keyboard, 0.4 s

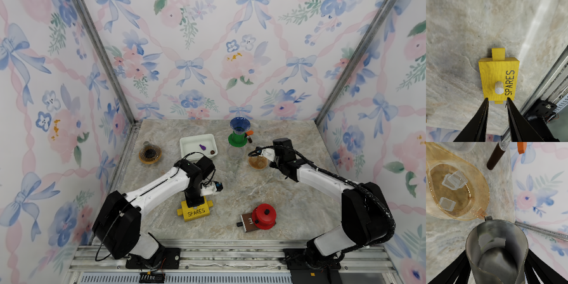R 320 748 537, 21 62 75, 25 -78 57, 73. L -69 784 316, 1 100 1, 27 1 -96, 29. Camera 879, 1 78 63, 100 -1 0

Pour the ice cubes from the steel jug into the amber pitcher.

R> d10 f5 s3 i3 j15 x41
